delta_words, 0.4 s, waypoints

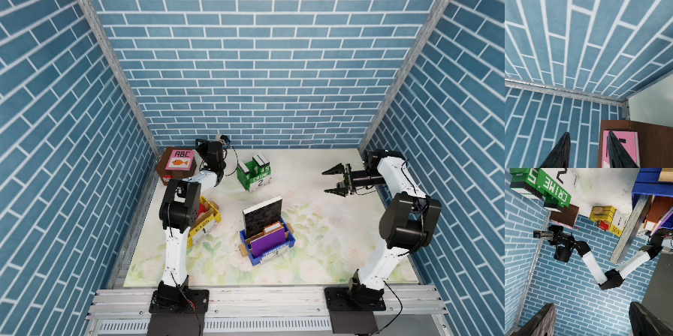R 279 640 474, -93 35 11, 1 34 -94, 64. L -240 689 730, -59 6 80, 25 96 12, 35. Camera 895, 1 76 65, 100 -1 0

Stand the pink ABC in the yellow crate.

R right 0 open 1 L right 3 down 70 near 63 tipnear 8 ccw 19 tipleft 12 close 1
